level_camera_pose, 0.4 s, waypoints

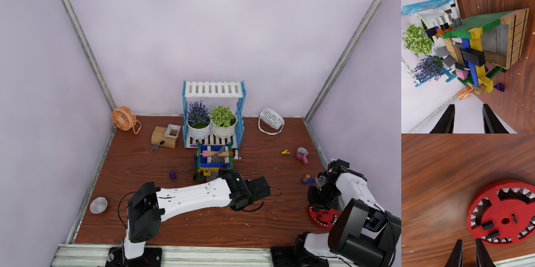R 463 825 294, 0 100 -1, 93 0 -37, 17. L 73 685 364, -18 58 79, -25 75 -61, 34. Camera 882, 0 77 63, 100 0 0
R616706323500600499593500463017 L518671341482558579475575439034

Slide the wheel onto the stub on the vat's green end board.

R616714324501600500593500463016
